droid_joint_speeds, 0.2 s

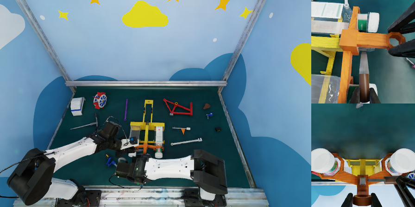R joints 81 98 65 -48 45 -101, 177 -8 94, 70 -3 -71, 5 100 1, 23. L joints -32 83 41 -18 35 46, 215 58 70, 4 -69 -72, -100 -4 -1, 12. Camera -99 -61 871, 63 -1 -78, -1 -100 0

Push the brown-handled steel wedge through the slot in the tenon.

[0.00, 0.00, 0.00, 0.00, 0.00, 0.00, 0.87, -0.02, 0.00, 0.01, 0.01, -0.01, -0.02, 1.00]
